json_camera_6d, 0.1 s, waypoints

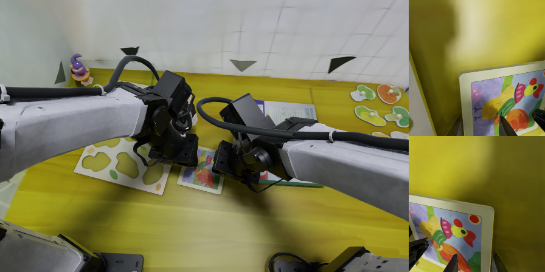R 42 82 548, -34 32 88, 90 37 22, 31. L -41 63 559, 33 47 82, 91 7 -40, 35. Camera 549, -1 -44 -90
{"right": {"position": [0.042, 0.082, 0.548], "rotation": [0.262, -0.871, 0.416, 0.901, 0.375, 0.217], "gripper": 0.031}, "left": {"position": [-0.041, 0.063, 0.559], "rotation": [0.244, -0.881, 0.406, 0.913, 0.068, -0.402], "gripper": 0.035}}

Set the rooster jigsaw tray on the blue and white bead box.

{"right": {"position": [0.026, 0.059, 0.508], "rotation": [0.249, -0.865, 0.435, 0.895, 0.378, 0.239], "gripper": 0.031}, "left": {"position": [-0.027, 0.051, 0.519], "rotation": [0.263, -0.864, 0.430, 0.902, 0.061, -0.428], "gripper": 0.035}}
